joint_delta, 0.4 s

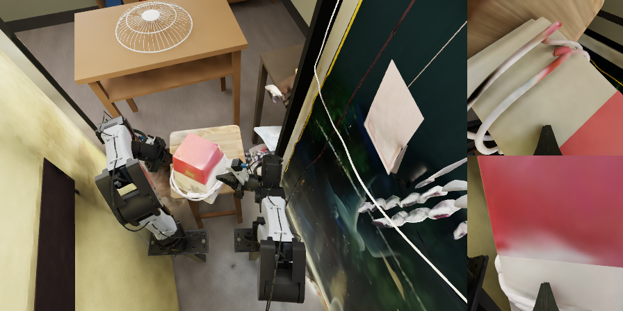R joints -5 53 12 1 -77 -33, 184 -2 143, 26 96 -14, 96 -27 -10, 0. L joints 26 93 72 -87 43 -6, 251 144 160, 9 -72 -69, 60 -52 61, 0. Camera -133 -47 913, 46 -1 -89, -3 -100 -1

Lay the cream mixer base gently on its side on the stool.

R502497519489510496500 L479499472483556513500
